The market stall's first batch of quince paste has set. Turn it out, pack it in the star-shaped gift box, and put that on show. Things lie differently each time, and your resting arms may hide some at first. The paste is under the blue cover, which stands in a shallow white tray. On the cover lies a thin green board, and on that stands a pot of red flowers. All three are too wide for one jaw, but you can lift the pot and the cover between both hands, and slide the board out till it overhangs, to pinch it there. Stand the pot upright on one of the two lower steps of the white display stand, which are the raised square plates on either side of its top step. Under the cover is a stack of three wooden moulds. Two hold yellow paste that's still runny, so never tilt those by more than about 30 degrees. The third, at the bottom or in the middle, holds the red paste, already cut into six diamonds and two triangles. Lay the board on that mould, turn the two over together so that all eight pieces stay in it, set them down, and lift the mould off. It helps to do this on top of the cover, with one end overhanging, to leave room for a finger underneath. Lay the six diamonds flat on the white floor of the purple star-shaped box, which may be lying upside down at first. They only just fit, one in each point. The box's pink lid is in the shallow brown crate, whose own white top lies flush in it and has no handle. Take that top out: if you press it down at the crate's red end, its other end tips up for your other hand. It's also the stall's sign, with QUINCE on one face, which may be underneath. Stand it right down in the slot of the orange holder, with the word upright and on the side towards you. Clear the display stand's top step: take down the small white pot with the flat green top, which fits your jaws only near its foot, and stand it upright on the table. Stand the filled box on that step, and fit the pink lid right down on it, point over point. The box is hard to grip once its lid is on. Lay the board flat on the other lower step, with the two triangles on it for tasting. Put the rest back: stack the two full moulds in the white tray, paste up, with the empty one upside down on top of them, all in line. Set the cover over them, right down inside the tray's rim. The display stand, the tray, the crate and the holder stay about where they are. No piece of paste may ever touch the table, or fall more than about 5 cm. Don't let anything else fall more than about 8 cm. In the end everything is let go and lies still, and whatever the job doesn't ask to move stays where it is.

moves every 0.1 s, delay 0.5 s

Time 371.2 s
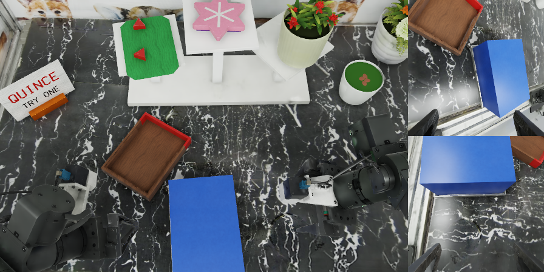C563 R538678297441581501494495600087 L455673287547579539588453490089

R502501501 L493502502501498503500
R502501502 L496501502
R502502502 L498500502
R502502502
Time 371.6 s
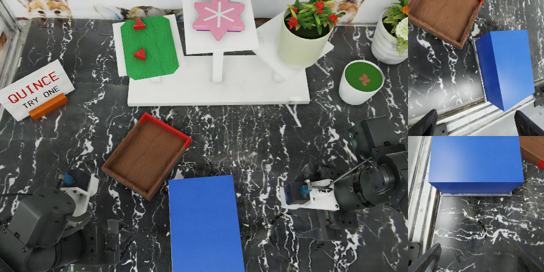C563 R538678295441581498491497600087 L454675285546582536589456488090

R502502501
R501501501
hold
hold
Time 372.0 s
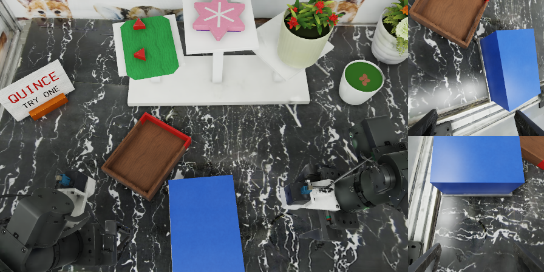C563 R538677295442581497491497600087 L452675285543583537590458489090

hold
hold
hold
R499499507501503502462
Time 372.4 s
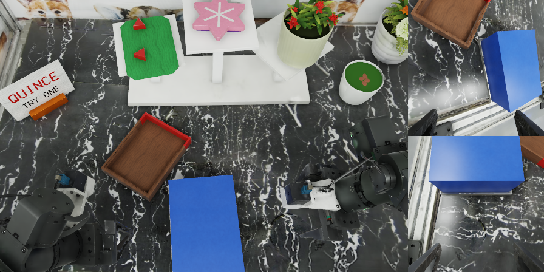C563 R539678295442582498491497600087 L452675285542583537591459489090

R498498513502506504462
R497496525504512509479
R495493534506515513500
R494491540507518516500
R494492541507518518500
R496491543507518519500
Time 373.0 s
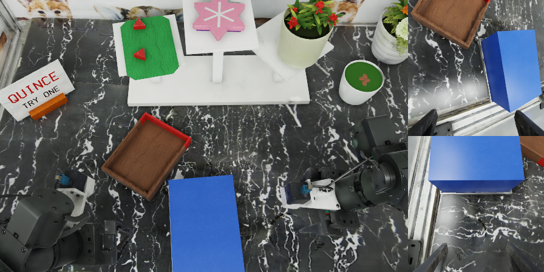C563 R539678296443582499494497600051 L452675285542583537591459489090

R497488545508517519500
R499486547509517519500
R501486547510517520500
R505485547510517520500
